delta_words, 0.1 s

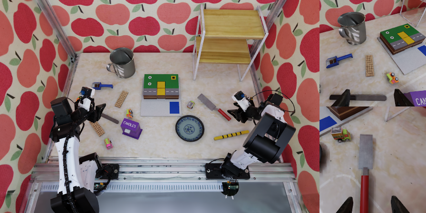R 358 871 470, -52 64 57, 70 -6 71, 51. L -289 753 436, 38 48 79, 90 0 -43, 61. Camera 968, -1 87 48, 100 1 0

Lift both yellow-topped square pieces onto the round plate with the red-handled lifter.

R left 7 down 6 near 8 tipnear 3 tipleft 2 close 1 L right 0 close 1
